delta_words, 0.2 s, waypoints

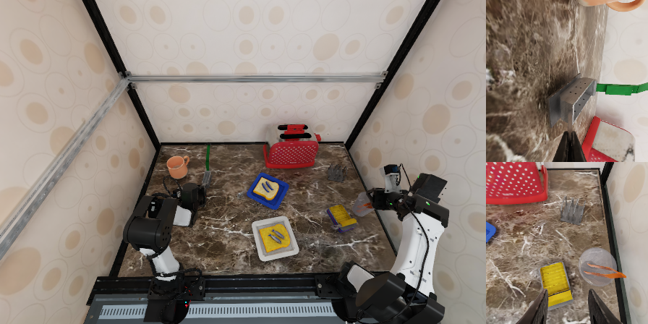R 480 637 384, 0 71 71, 100 0 0, 39. L -193 825 529, 9 47 88, 5 -88 47, 4. Camera 879, 0 77 64, 100 0 0

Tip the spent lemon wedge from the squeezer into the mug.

R right 0 tipaway 0 open 2 L down 3 tipaway 0 close 4
